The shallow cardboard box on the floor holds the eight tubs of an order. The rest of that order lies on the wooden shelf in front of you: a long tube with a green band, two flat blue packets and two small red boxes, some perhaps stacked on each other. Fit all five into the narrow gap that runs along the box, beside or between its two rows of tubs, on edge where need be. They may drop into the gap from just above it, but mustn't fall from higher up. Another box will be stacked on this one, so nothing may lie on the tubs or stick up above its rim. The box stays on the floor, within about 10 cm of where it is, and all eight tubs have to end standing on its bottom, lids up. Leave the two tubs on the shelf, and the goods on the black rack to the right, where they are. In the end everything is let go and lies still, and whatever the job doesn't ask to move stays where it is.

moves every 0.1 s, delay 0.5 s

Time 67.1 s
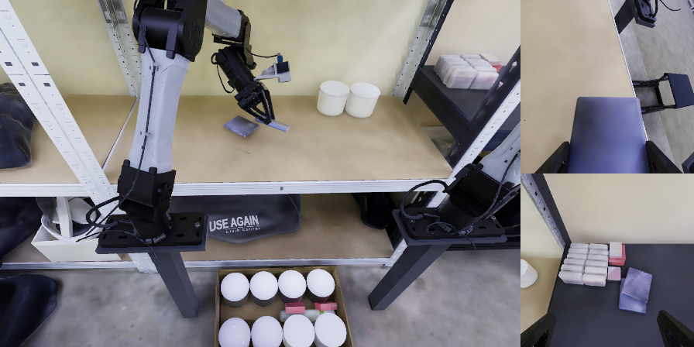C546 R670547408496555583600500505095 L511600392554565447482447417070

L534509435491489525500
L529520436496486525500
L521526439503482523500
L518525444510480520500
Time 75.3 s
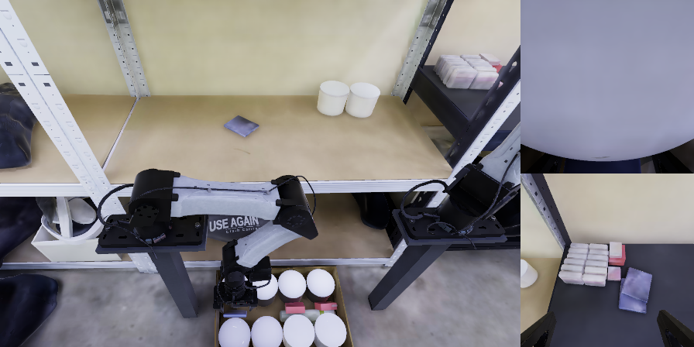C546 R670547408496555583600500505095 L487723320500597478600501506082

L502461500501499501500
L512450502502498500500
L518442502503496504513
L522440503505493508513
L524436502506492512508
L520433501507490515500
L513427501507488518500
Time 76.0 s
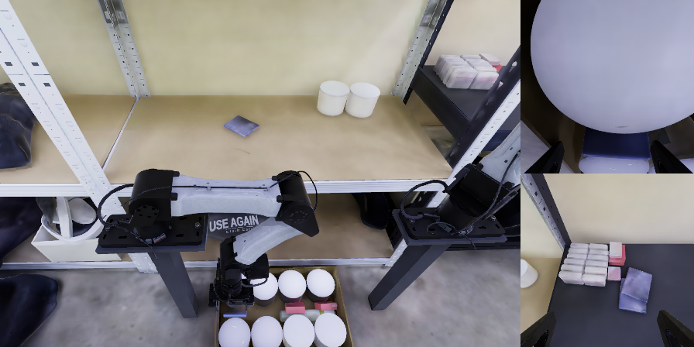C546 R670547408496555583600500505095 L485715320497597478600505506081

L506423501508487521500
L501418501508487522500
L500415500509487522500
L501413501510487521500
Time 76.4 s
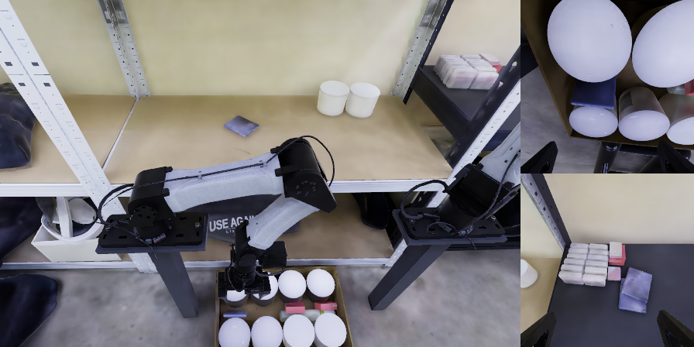C546 R670547408496555583600500505095 L497696322494598482599508511094

L502410502511488520500
L498408505512488519500
L493407508513489519500
L487406517514490517500
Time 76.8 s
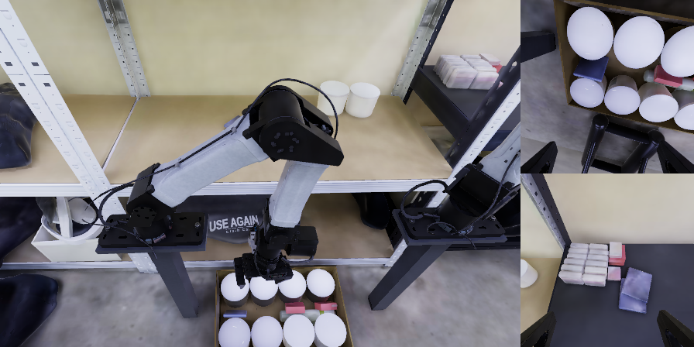C546 R670547408496555583600500505095 L506673322483598488596519522094

L484407524515491516500
L480409536517492514500
L479412546518492513500
L475418558521491513500
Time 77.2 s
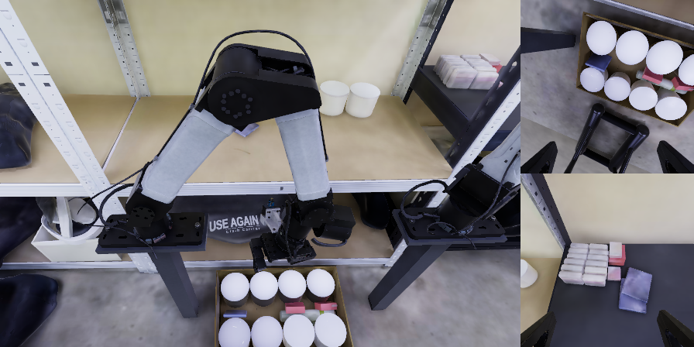C546 R670547408496555583600500505095 L514648324474596494590527533094

L474422564522492512500
L473437572524492512500
L473449579525492512500
L474466585525492512500
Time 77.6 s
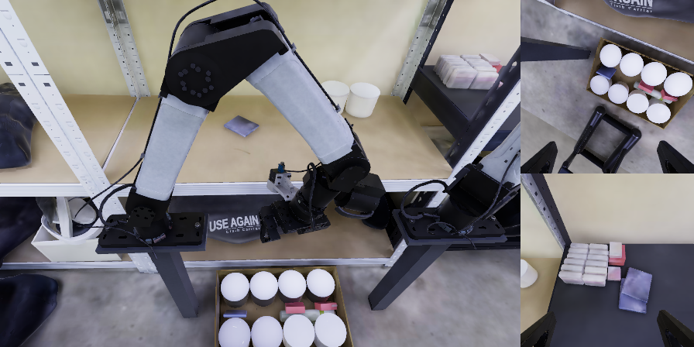C546 R670547408496555583600500505095 L516623332466594505586529543094

L476478588525493512500
L476491588523494513500
L477498587522495513500
L479500586522496510500
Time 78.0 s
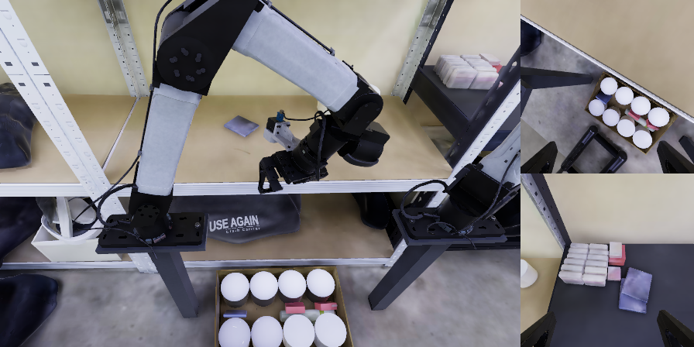C546 R670547408496555583600500505095 L512607353456588519578526557094

L482499585523497507500
L485502577522498505500
L487504570521498504500
L493507554518499503500
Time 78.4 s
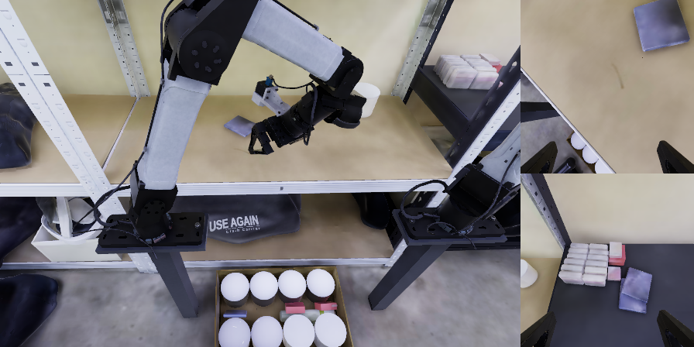C546 R670547408496555583600500505095 L504605379444577530567522571094

L497508543517499503500
L502505529514500502500
L504502521512500501500
L505498515510500500500
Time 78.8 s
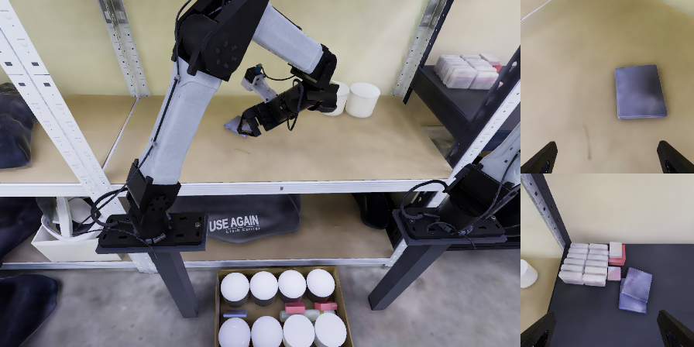C546 R670547408496555583600500505095 L497609402436568537560514579094

L504495513509500499500
L504495511508500499500
L503495510507500499500
L503496509507499499500
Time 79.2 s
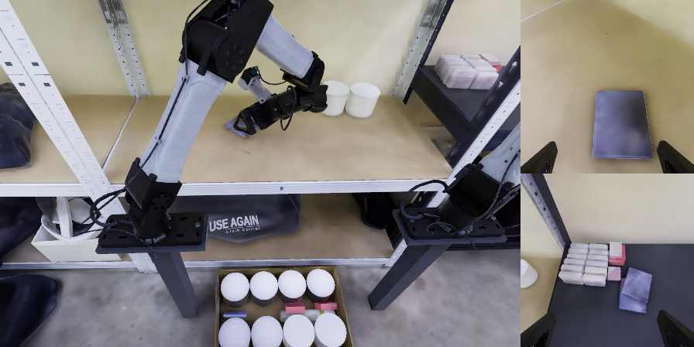C546 R670547408496555583600500505095 L495613410434562542559509580094

L502496508506499499500
L502496507506499499500
L501498505504499499500
L501499503
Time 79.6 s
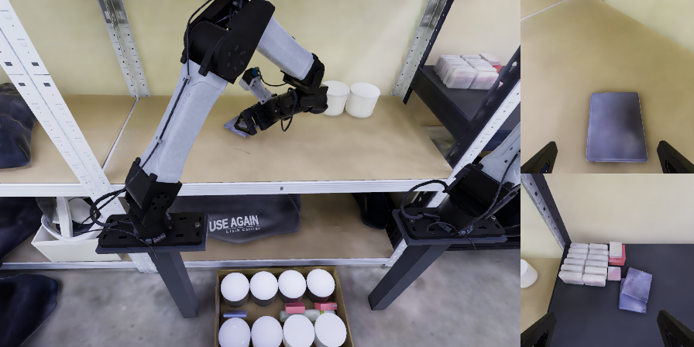C546 R670547408496555583600500505095 L495613411434561544559507580094

hold
hold
hold
hold
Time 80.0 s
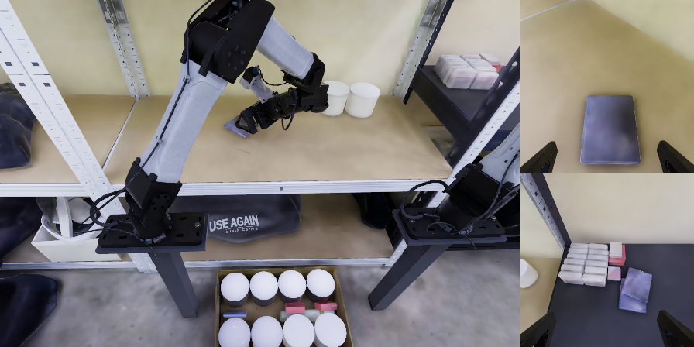C546 R670547408496555583600500505095 L495612413434559546559503580094

L499502500
L498504500
L496509502499501501500
L495514502
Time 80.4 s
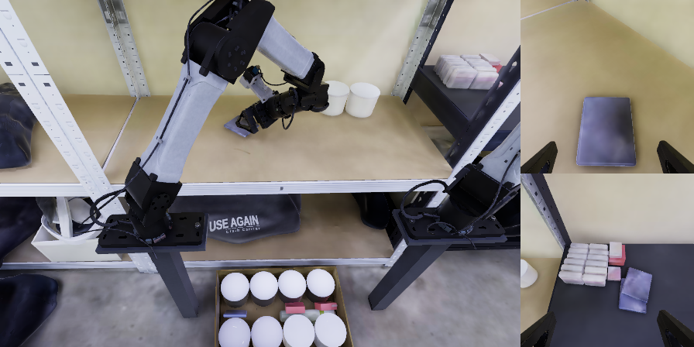C546 R670547408496555583600500505095 L496612413434559547559502581094

L493520502498502502500
L491524500497502503500
L490524499497502503500
L492523500497502503500
L493517499497502503500
L495514499497502503500
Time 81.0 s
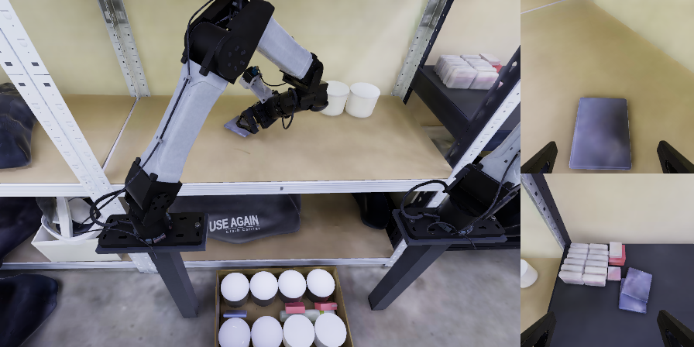C546 R670547408496555583600500505095 L496614415435559547558498581094

L495509497497503503500
L495507496497503503500
L494505495496502503500
L495504495497502503500
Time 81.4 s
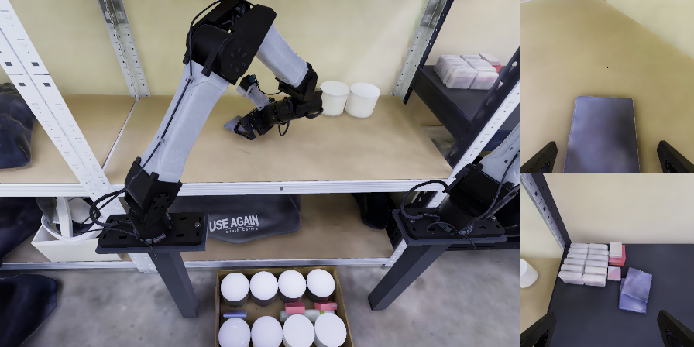C546 R670547408496555583600500505095 L494620416435559547558499582094

L495503495497502503500
L495503495497502503500
L496502496497501502500
L498502497
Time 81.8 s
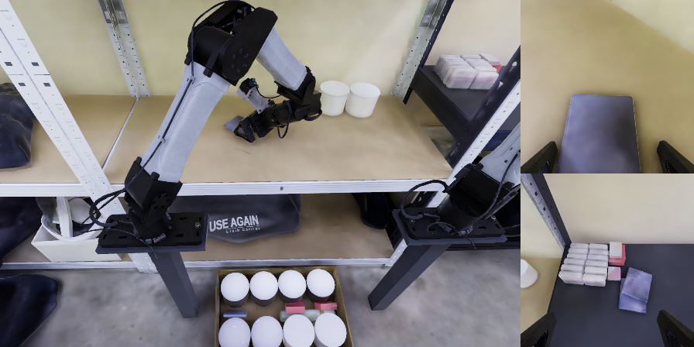C546 R670547408496555583600500505095 L494621417435559548558498581094

L500501498
L500501498
L500501498
L500501498
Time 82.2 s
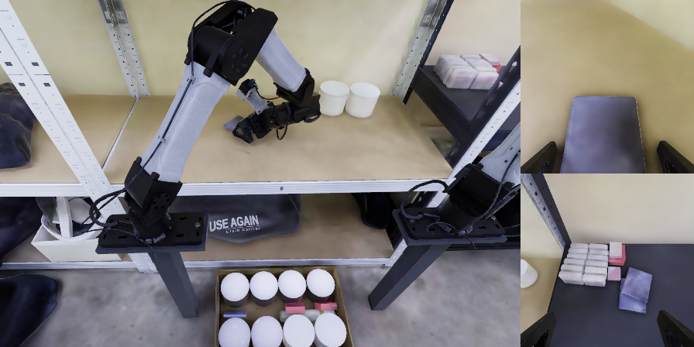C546 R670547408496555583600500505095 L493622416434558548559501580094

L500501498
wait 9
L500501499499500499495
L500501498499500499495
L500500499499500500490
L500501499499500500490
L500501500499500500490
L500500500499500500490
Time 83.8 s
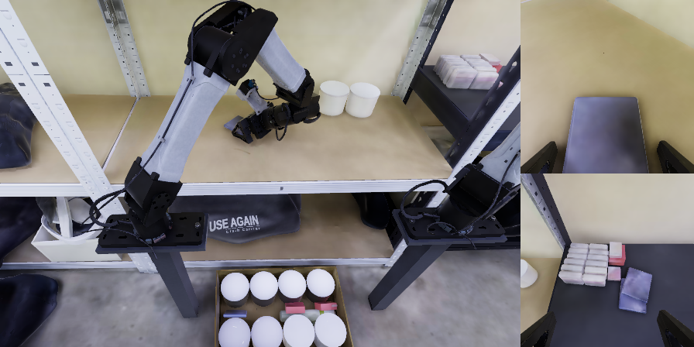C546 R670547408496555583600500505095 L492622416434558548560502580093

L500500500500500500490
L500500500500500500490
L500501500500500500490
L500501500500500500490
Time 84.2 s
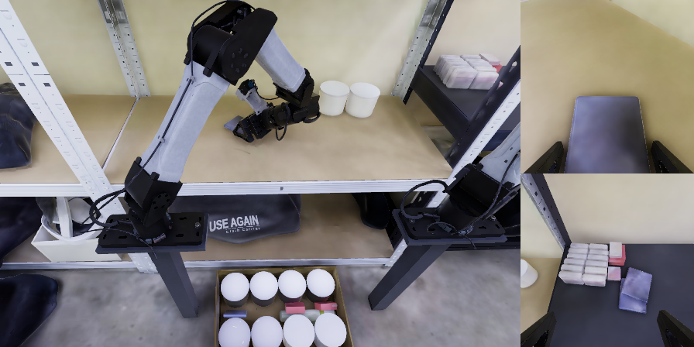C546 R670547408496555583600500505095 L492622416434558547559502580079

L500500500500500500495
L500500500500500500495
L500498500500500500495
L500496500500500500505
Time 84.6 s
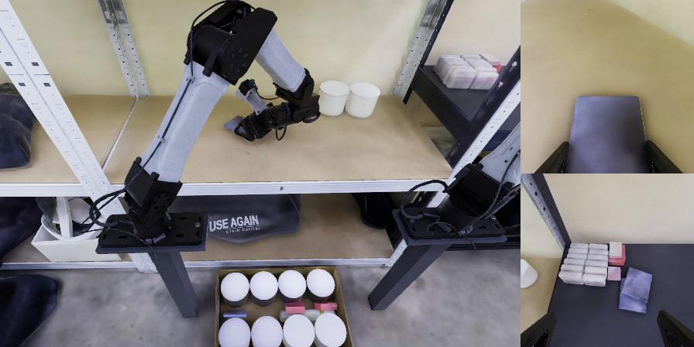C546 R670547408496555583600500505095 L492622415434559547559502580070

L500486500
L500477500
L503461495497502500500
L506446491496504501500
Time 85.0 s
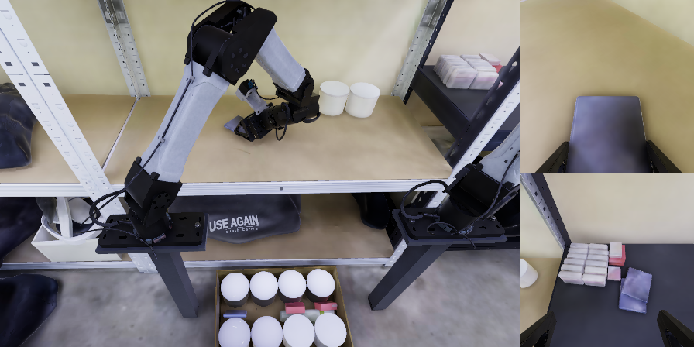C546 R670547408496555583600500505095 L492622415434559547559502580070

L517440473494507501500
L527439457492510501500
L535451436490512500500
L535461425488511500500
L528468421487509498500
L520470419486508497500
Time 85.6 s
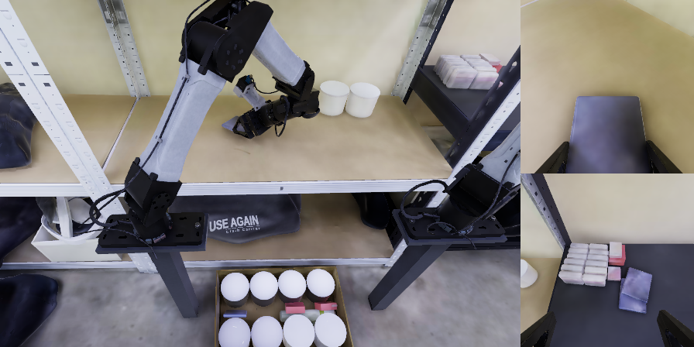C546 R670547408496555583600500505095 L492615411435564541559508581070

L514471417485507495500
L510472415484507494500
L508480414483508493500
L507488413482508493500
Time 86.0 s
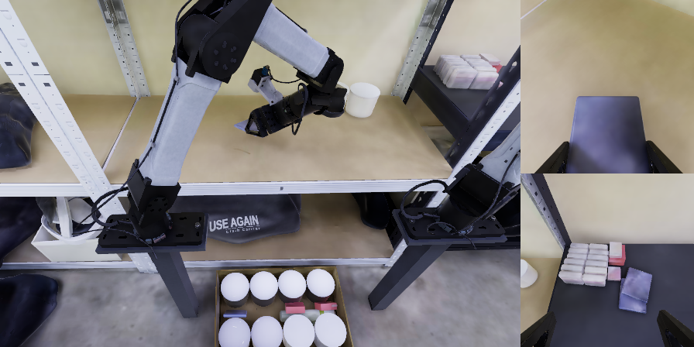C546 R670547408496555583600500505095 L505606389442572539570518569070

L507510420481507494500
L510528427481506493500
L513549441482504492500
L520562450484504489500
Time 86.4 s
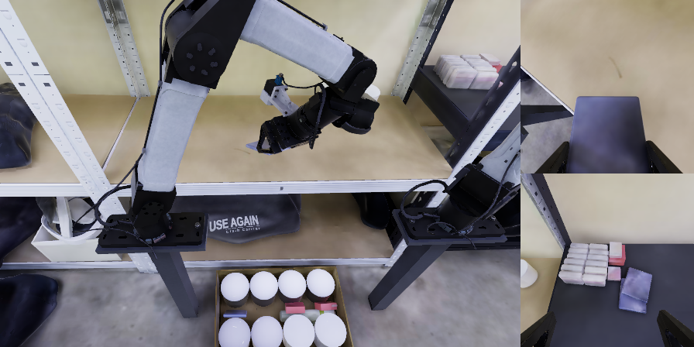C546 R670547408496555583600500505095 L511600362453583530578524558070

L525573459485504487500
L526582465485505487500
L524588472486507487500
L523590478487509485500
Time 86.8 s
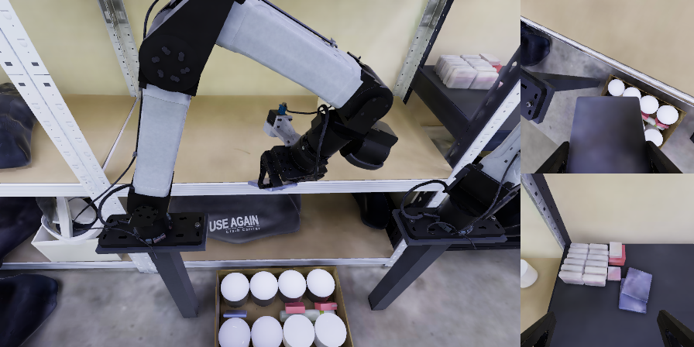C546 R670547408496555583600500505095 L511606337457589515583533545070

L522590483488511483500
L520590485489513481500
L519590487490514479500
L518590489490514477500
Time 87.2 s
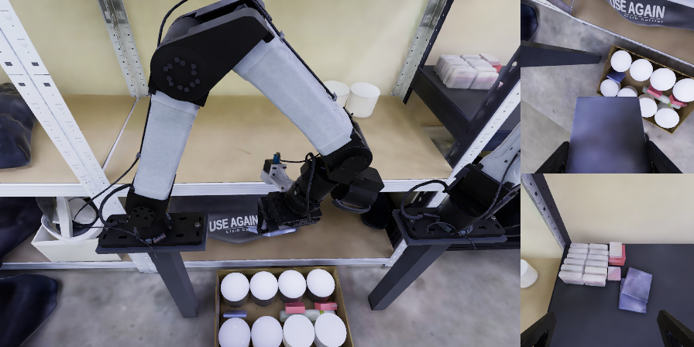C546 R670547408496555583600500505095 L511629326462593499585535539070

L518588491491514476500
L518585493491514475500
L521575495493513475500
L523565497494511475500
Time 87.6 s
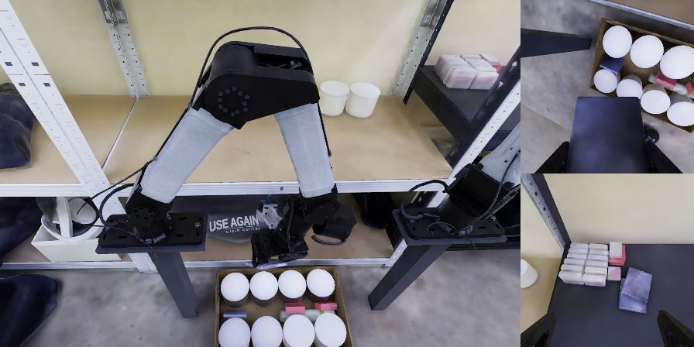C546 R670547408496555583600500505095 L508657322469595489590532528070

L527549500496509477500
L528538501497508480500
L528525502499506483500
L527518503500505486500
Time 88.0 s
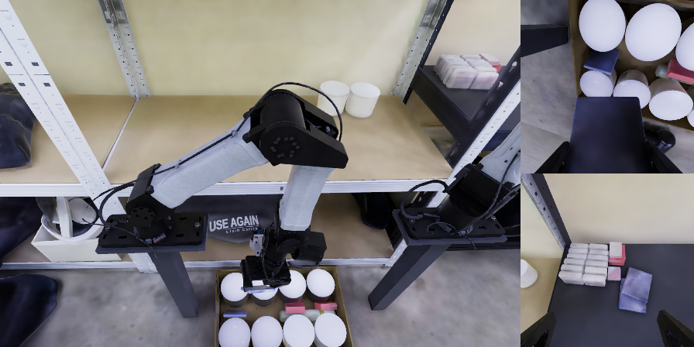C546 R670547408496555583600500505095 L503683318480596481596523515070

L522511503501504490500
L517509503502503493500
L513508503502502495500
L511507503502502496500
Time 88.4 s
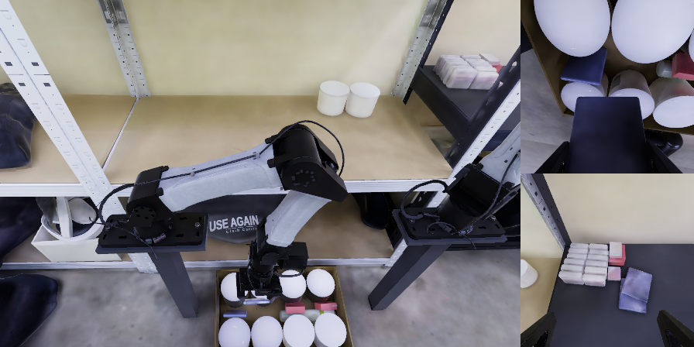C546 R670547408496555583600500505095 L503696317491597476599511508070

L510507503502502496500
L509507504503502496500
L508506504503501497500
L505504503502501498500
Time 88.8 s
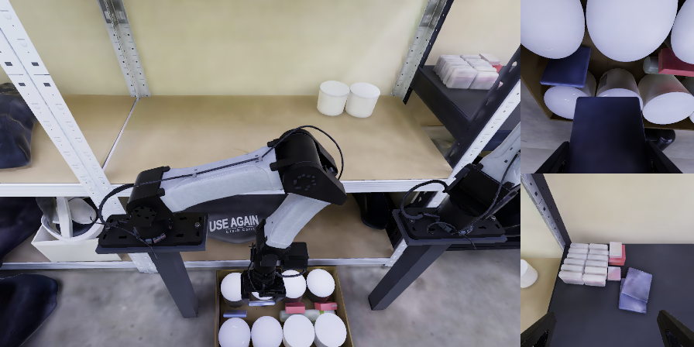C546 R670547408496555583600500505095 L506697317496597475600506507070

L503502503
L501501502
hold
L499501502
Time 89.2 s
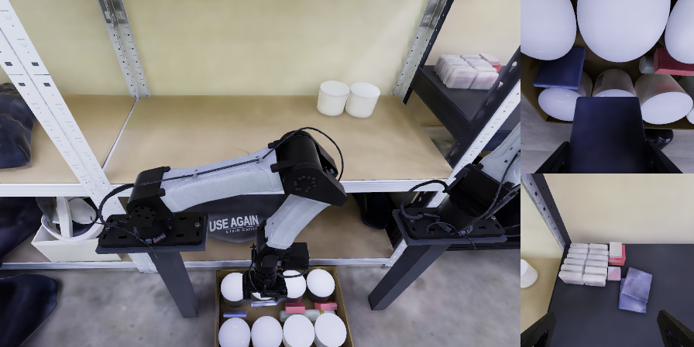C546 R670547408496555583600500505095 L508698317498597475600503506070

L498501501
L499500501
hold
hold
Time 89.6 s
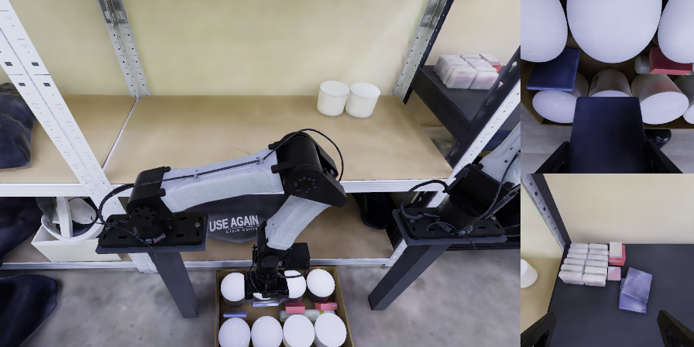C546 R670547408496555583600500505095 L509698317500597475600502505070

hold
L501502501
L502504501
L504510503501500500500
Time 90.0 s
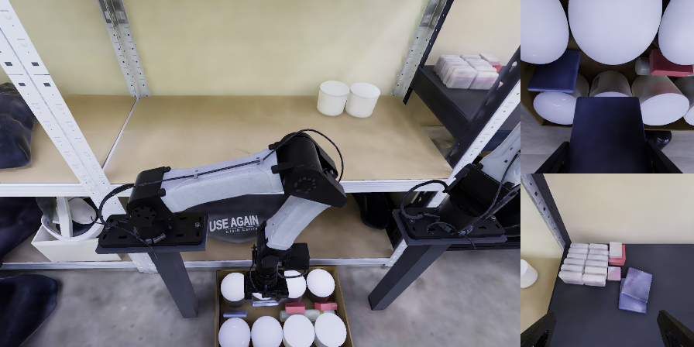C546 R670547408496555583600500505095 L508698318499597476600502505070

L504515504
L501522505
L499526506
L497531506
L498534506
L499533506
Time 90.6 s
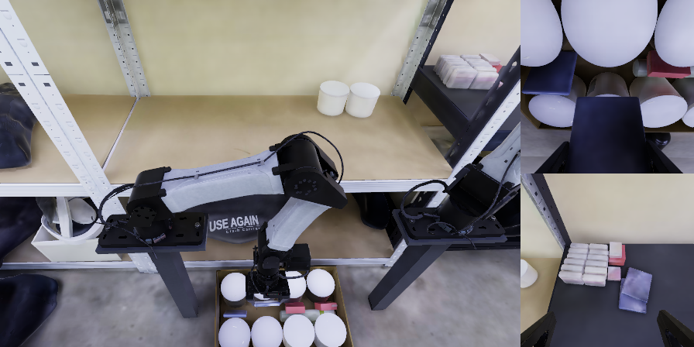C546 R670547408496555583600500505095 L510701318500597477600501505070

L500531506
L501525505
L501521504
L501513503
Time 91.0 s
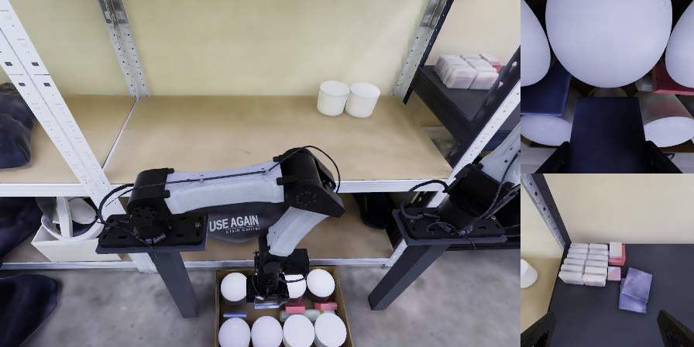C546 R670547408496555583600500505095 L509711320499597477600502505070

L500509502
L499504502
L498502501
L497501501
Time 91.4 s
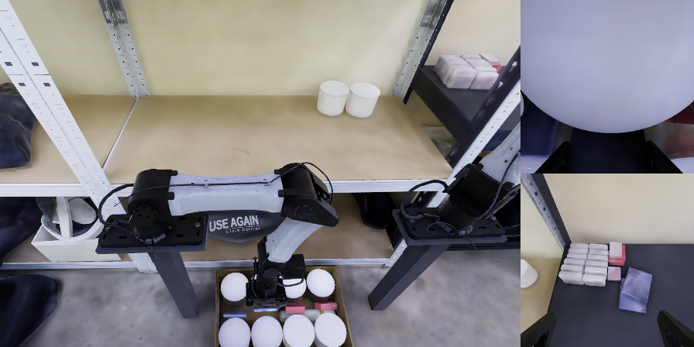C546 R670547408496555583600500505095 L510721321500597477600502505070

L497501501
L497501501
L497501501
L497500500
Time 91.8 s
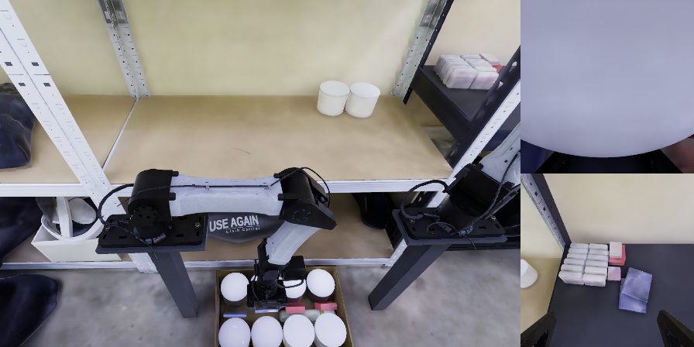C546 R670547408496555583600500505095 L510723321500597477600501505070

L497500500
L497500500
L497500499
L498500500
L498500499
hold
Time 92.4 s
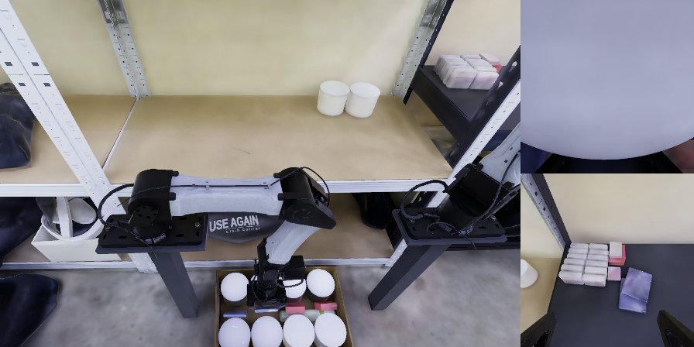C546 R670547408496555583600500505095 L510723322500597477600501505070

hold
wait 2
L500500500501500500514
L500500500501500500512
L500500500501500500507
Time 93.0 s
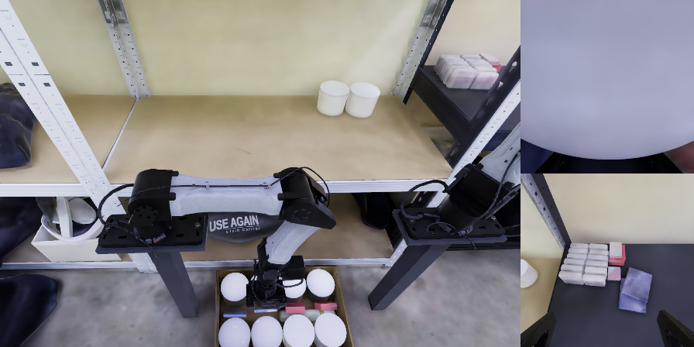C546 R670547408496555583600500505095 L510723322500597477600502505070

hold
hold
hold
L501498500
L501496500
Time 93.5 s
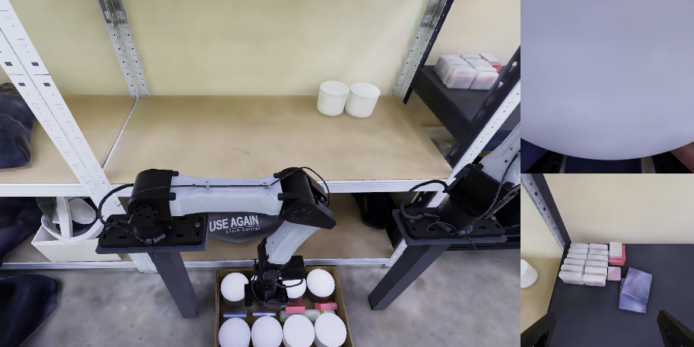C546 R670547408496555583600500505095 L510723322499597477600502505081

L502489500
L503482500
L504467500
L513454501500499497500
L524443502500499494500
L528438502500500494500
L522441501500500495500
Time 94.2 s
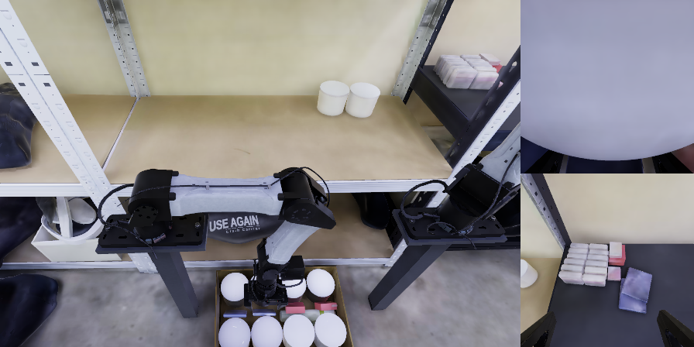C546 R670547408496555583600500505095 L507723322497597478600504505081

L514445501500500497500
L507457500
L504465500
L504475500
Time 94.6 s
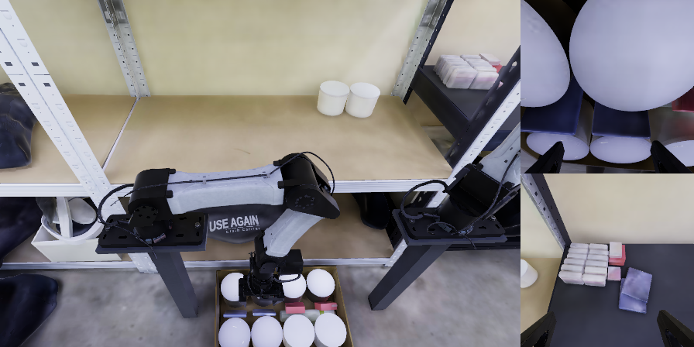C546 R670547408496555583600500505095 L507709322497597478600504505081

L505481500
L506486500
L507488500
L508489500
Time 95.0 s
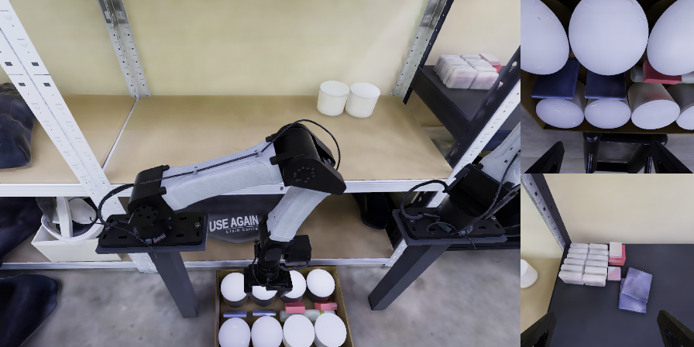C546 R670547408496555583600500505095 L509695322499597478600502505081

L508489500
L509489500
L509491500
L506494500
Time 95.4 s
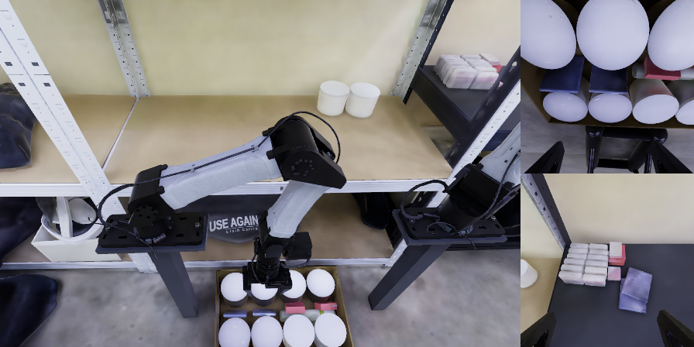C546 R670547408496555583600500505095 L509694322498597478600504505081

L501498499
L498500499
hold
hold
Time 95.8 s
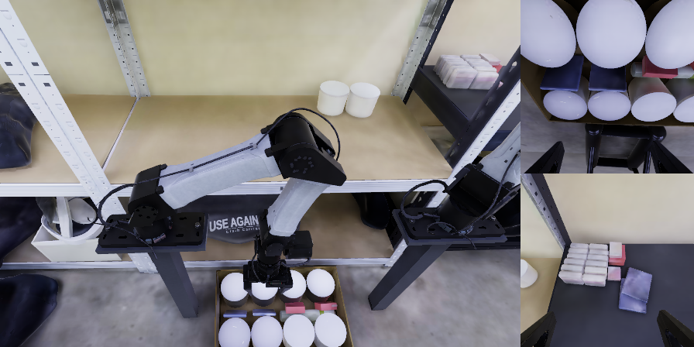C546 R670547408496555583600500505095 L510691322499598478600502505081

hold
hold
hold
hold
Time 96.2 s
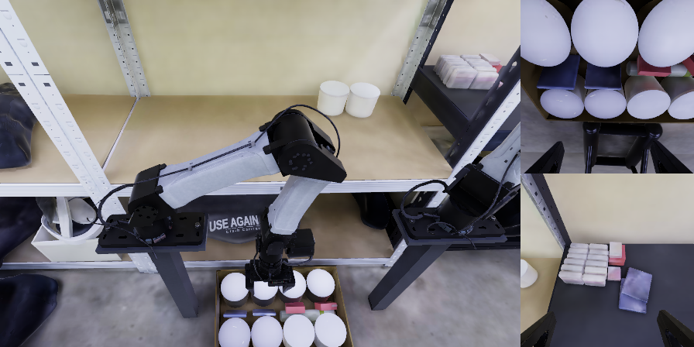C546 R670547408496555583600500505095 L511691322500598478600501505081

hold
hold
hold
hold
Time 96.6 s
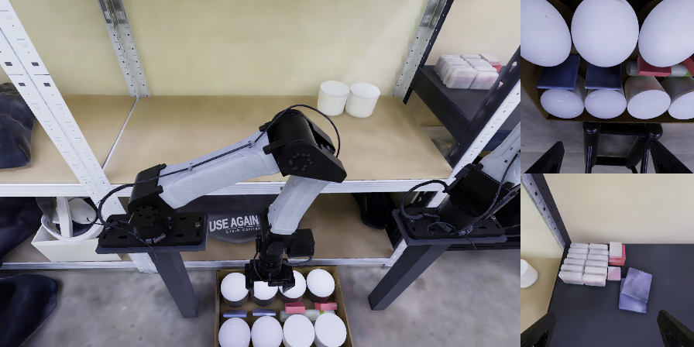C546 R670547408496555583600500505095 L511691322500598478600501505081

hold
hold
hold
